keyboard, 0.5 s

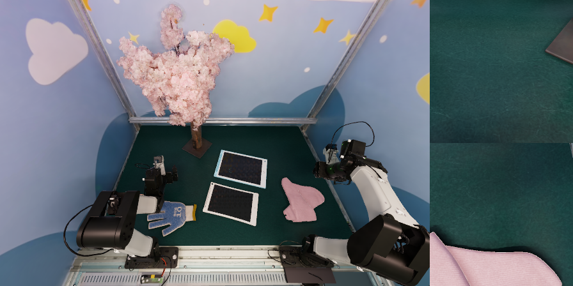R 487 637 355, 10 91 41, 98 -1 -22, 52. L -249 722 427, -7 39 92, 100 1 8, 95. Camera 799, 1 77 64, 100 -1 0

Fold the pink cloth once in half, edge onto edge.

R> d17 r2 s20 k8 e1 j2 x1
